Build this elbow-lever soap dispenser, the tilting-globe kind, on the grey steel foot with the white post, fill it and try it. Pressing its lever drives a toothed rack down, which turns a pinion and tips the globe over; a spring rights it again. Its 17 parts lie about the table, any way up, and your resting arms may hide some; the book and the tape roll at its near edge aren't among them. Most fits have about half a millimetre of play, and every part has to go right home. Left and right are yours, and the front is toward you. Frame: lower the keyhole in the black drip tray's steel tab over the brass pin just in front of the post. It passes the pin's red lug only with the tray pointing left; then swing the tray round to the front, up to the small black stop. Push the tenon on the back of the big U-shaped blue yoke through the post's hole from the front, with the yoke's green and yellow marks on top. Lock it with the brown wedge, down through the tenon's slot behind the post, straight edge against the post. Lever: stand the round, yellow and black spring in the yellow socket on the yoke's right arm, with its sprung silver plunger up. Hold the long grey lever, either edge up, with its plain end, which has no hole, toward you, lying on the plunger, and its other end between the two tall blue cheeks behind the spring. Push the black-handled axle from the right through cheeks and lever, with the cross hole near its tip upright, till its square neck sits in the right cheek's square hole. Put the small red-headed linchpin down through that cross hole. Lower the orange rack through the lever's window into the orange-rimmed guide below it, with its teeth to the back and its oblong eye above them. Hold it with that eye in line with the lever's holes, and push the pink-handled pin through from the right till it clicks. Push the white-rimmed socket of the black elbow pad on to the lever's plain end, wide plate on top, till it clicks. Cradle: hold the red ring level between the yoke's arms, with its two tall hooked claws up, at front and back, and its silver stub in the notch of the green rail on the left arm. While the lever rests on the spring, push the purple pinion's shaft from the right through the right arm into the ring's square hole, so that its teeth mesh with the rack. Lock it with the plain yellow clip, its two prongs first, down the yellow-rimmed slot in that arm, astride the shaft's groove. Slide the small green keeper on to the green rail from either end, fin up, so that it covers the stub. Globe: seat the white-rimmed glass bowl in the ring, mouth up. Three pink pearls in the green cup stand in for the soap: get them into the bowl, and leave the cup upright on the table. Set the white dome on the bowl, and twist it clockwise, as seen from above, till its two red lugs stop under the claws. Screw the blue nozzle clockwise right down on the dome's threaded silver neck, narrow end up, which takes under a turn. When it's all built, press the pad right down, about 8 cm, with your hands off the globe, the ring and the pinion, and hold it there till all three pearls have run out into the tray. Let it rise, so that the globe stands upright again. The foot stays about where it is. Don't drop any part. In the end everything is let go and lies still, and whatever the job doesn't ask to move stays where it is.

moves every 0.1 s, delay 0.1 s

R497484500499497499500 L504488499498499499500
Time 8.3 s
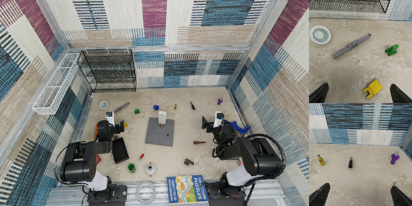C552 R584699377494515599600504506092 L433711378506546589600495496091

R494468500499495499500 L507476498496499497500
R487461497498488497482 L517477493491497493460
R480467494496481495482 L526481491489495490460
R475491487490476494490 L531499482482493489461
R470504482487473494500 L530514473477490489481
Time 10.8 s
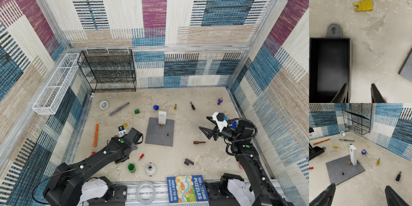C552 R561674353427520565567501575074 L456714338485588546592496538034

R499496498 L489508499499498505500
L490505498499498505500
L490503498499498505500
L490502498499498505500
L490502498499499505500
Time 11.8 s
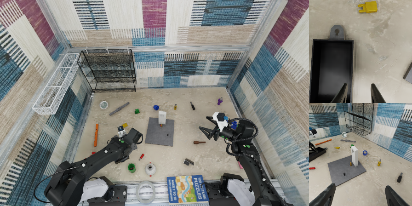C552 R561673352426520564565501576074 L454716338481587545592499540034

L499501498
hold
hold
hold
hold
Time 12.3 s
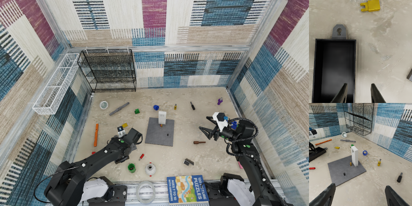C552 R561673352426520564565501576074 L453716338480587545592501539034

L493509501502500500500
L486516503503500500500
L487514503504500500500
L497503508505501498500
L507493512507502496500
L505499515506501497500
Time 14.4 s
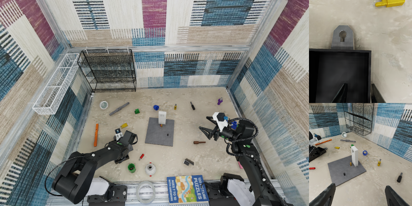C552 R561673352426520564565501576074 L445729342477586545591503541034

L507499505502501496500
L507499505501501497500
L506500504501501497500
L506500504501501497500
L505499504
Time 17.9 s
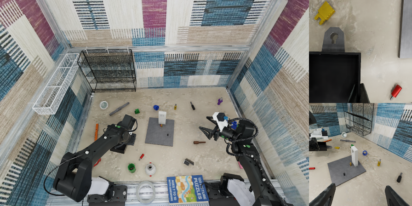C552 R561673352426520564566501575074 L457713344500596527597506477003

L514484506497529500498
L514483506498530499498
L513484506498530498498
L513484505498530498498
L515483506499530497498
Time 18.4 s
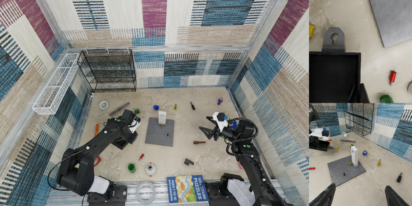C552 R561673352426520564566501575074 L461710345510598518585501447003

L515483505500530496498
L516482506501530495498
L516482506501530494498
L517482507502530493498
L517481508502530492498
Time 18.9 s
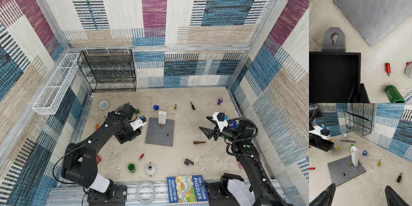C552 R561673352426520564566501575074 L466705347520597510563495422003

L517481509503530492498
L518481510503530491498
L519482511504530490498
L520482512504530489498
L521483516505529488498
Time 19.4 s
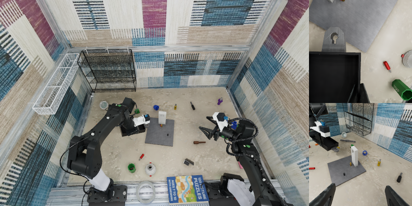C552 R561673352426520564566501575074 L471701351530595503534492406003

L522484519505529487498
L524491527506527487498
L525497532506525487498
L520498524504519489498
L519502520504515490498
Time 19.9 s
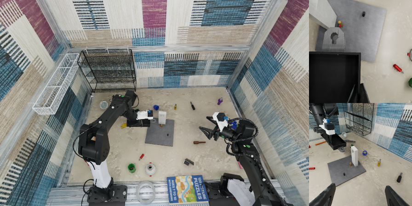C552 R561673352426520564566501575074 L477701362540591496505493400003

L518503518504513491498
L519507518504511491498
L519511517504510491498
L519514512504508492498
L519514510504507493498
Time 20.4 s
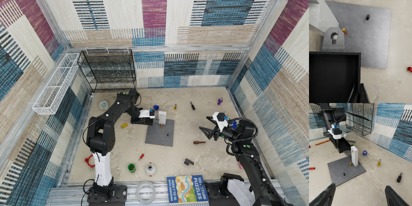C552 R561673352426520564566501575074 L481707368544589492493494400003

L517507507504505493498
L516509503503504494498
L516511503503503494498
L517513503503503495498
L516509503503502495498
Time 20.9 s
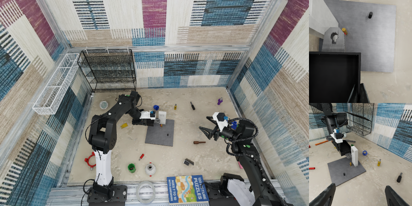C552 R561673352426520564566501575074 L482713370546589491490495401003

L516508502503502495498
L514506502503502495498
L514506502502501495498
L514506501502501495498
L515507501502501496498
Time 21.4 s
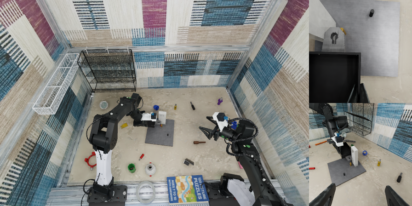C552 R561673352426520564566501575074 L483716370546588492490496401003

L515507501502501496498
L514504501502502496498
L512502501501502496498
L511500502501502496498
L510500502501501496498
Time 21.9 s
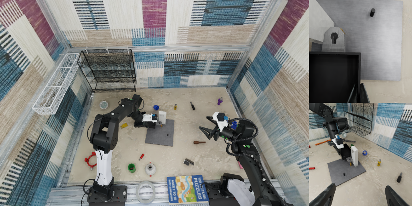C552 R561673352426520564566501575074 L484719369546588492490497401003

L510498502502501496498
L510498502502501496498
L510498501502501496498
L509498502502501496498
L507498502501501497498
L504497502
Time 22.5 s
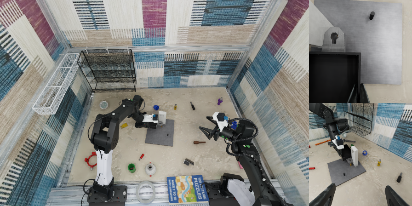C552 R561673352426520564566501575074 L486719369548588492489497401003

L502498503
L501498503
L501498503
L500498503
L500498503
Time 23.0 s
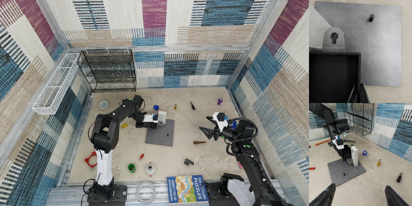C552 R561673352426520564566501575074 L487719369549587491488497401003

L500498503
L500498503
L500498503
L500498503
L500498503
L500498503
L500498502
L500498502
L500498502
L500498502
L502500501503500498498
L503502499504501497498
L503503499504501496498
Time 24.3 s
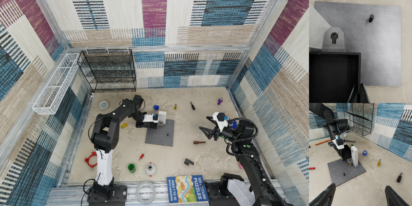C552 R561673352426520564566501575074 L487719369549587491488497401003

L503502499503500497498
L501499499503500498498
L501498499
L500498499
L500498499
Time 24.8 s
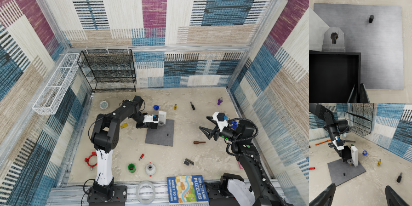C552 R561673352426520564566501575074 L488721369551586492487498401003

L500497499
L499496499
L499496499
L499496499
L499496499
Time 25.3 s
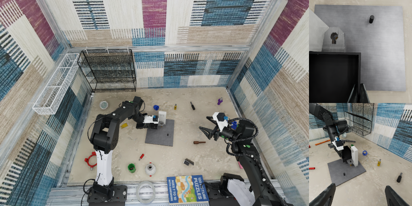C552 R561673352426520564566501575074 L488721369552585494487500401003

L499497499
L499498499
hold
hold
hold
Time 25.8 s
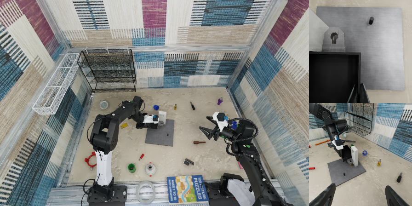C552 R561673352426520564566501575074 L488720369552585494487501401003

hold
L499501499
L498501498499500501498
L498501498
L498501498
L499501498
L499501498
L499501498
L498501498
L498501498
L499501498
L499501498
L499501498
L499501498
L499501498
L499501498
L499501498
L499501498
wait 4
L500502498
L500504499
L500506499498500500498
L500507499
L500510499
L500512498
L500515498
L501518498
L500520498
L500522498
L500523498
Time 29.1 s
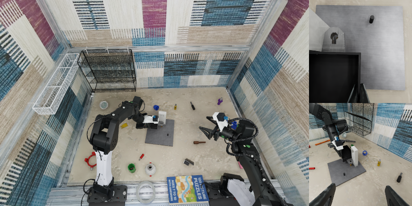C552 R561673352426520564566501575074 L488720369552585495487501401003

L501525498
L501526498
L500527498
L500527498
L500526498
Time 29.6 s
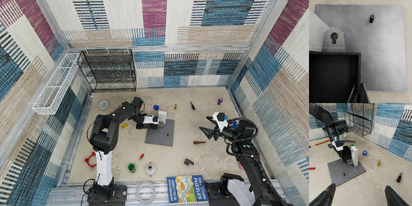C552 R561673352426520564566501575074 L488721369552585495487502401003

L500525499497500501498
L499524499
L499524500
L500524499
L500500500500500500498
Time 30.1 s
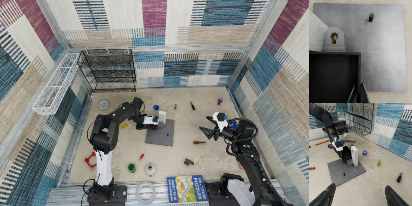C552 R561673352426520564566501575074 L488723368552585494487501401003

L500500500
L500495500
L500495500
L498501498499500501498
L497506496498500502498
L496510495498500503498
L495513494497500503498
L494514493497499504498
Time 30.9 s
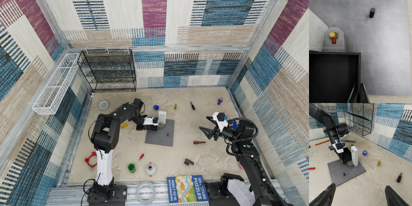C552 R561673352426520564566501575074 L488725368552585494487501401003

L493515491495499504498
L492516490494499505498
L491516488493499506498
L491518486493500506498
L491517487493500506498
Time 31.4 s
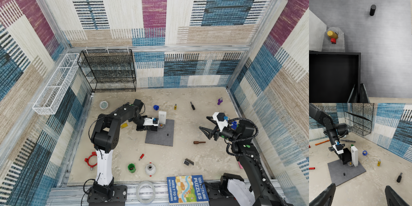C552 R561673352426520564566501575074 L488727368551586494487501401003

L491516487493500506498
L492515487493500505498
L491514488493500505498
L491514488493500505498
L492514487493500505498
L492514488493500505498
L492514488493500505498
L492514488493500505498
L492514488493500505498
L496509488495496504498
L499504489496492502498
L502499489497489501498
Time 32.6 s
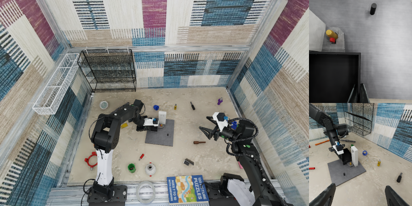C552 R561673352426520564566501575074 L488727368552586495488501401003

L503495491499486500498
L505495488498481500498
L507496486499477500498
L510496485498473500498
L511496484498472500498
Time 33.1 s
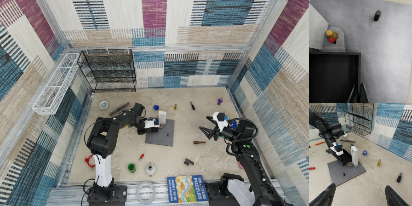C552 R561673352426520564566501575074 L490727365552585505507501400003

L513496485497471499498
L514496486497471499498
L515496487497470499498
L516496488498470499498
L516496489498470499498
